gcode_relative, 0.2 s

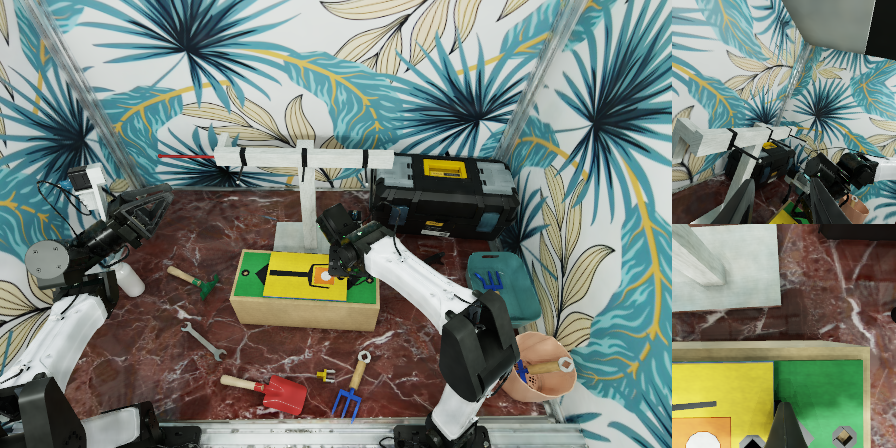R 348 -116 159, 42 -3 -91, -6 -100 0, 0. L 330 227 424, 56 -77 30, -81 -44 38, 43. Camera -108 -64 896, 62 -2 -78, 0 -100 2

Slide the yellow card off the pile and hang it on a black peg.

T1 G91 G1 X-2.6 Y4.7 Z0.0 A0.0 B0.0 C0.7 S0.0
T2 G91 G1 X0.0 Y0.0 Z0.0 A0.0 B0.0 C0.0 S43.6
